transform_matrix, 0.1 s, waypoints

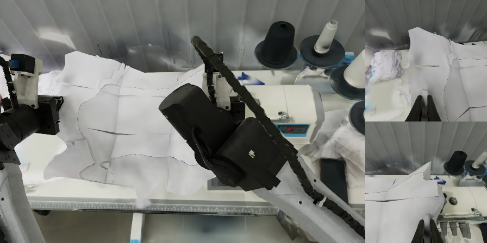R 319 -15 385, 85 -4 -52, -2 -100 5, 9. L 320 321 384, 81 -11 -58, -13 -99 1, 9. Camera -7 -1 866, 50 9 -86, 4 -100 -8
right matrix: 0.521 -0.016 0.853 0.319 0.032 -0.999 -0.038 -0.015 0.853 0.048 -0.520 0.385; gripper: 0.009
left matrix: 0.577 -0.130 0.807 0.320 -0.065 -0.991 -0.114 0.321 0.814 0.014 -0.580 0.384; gripper: 0.009

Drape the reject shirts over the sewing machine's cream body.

right matrix: 0.515 -0.024 0.857 0.324 -0.001 -1.000 -0.027 -0.038 0.857 0.013 -0.515 0.401; gripper: 0.000
left matrix: 0.583 -0.081 0.808 0.319 -0.044 -0.997 -0.068 0.309 0.811 0.004 -0.585 0.389; gripper: 0.000
